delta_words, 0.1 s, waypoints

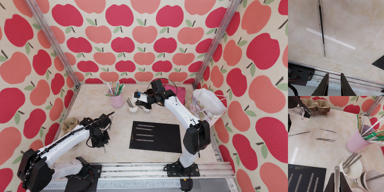R -35 652 461, -80 58 12, 0 -20 98, 7. L -237 805 247, 12 99 -9, 88 -7 46, 19. Camera 890, 1 78 63, 100 -1 0

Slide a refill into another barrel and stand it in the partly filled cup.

R right 2 up 11 away 88 tipnear 9 cw 25 tipleft 3 close 7 L left 27 down 42 away 11 tipaway 10 ccw 1 tipleft 10 open 1
